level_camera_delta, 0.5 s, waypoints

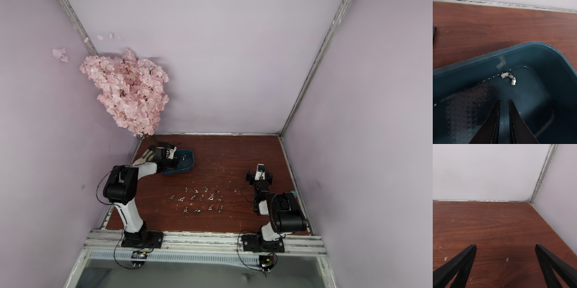R 245 820 456, 16 22 96, 99 -7 -15, 93. L -286 889 576, 32 73 60, 94 -19 -26, 14. Camera 930, -1 77 63, 100 1 0

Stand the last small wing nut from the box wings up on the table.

R500500500500500500499 L514477516508504493501
